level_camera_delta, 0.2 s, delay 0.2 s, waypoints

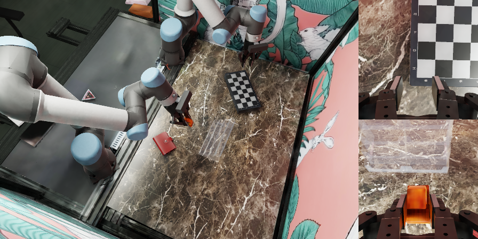R 36 954 495, 46 88 -15, -39 5 -92, 23. L 371 1031 877, 4 98 -20, -97 -1 -23, 34. Camera 1135, 0 89 46, 100 0 0

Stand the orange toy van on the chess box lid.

R560490520499500500485 L500500500500500500501
